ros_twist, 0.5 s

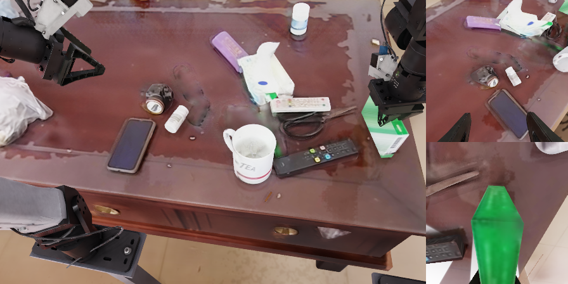R 325 -236 60, -1 0 -100, 25 -97 0, 13. L 269 324 218, 51 -48 -71, -68 -73 1, 63. Camera -109 -10 554, 55 18 -81, 19 -98 -9

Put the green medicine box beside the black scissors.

right_twist: {linear: {x: 0.000, y: 0.000, z: 0.000}, angular: {x: 0.00, y: 0.00, z: 0.00}}
right_gripper: {position: 0.000}
left_twist: {linear: {x: 0.000, y: 0.000, z: 0.000}, angular: {x: 0.00, y: 0.00, z: 0.00}}
left_gripper: {position: 0.064}
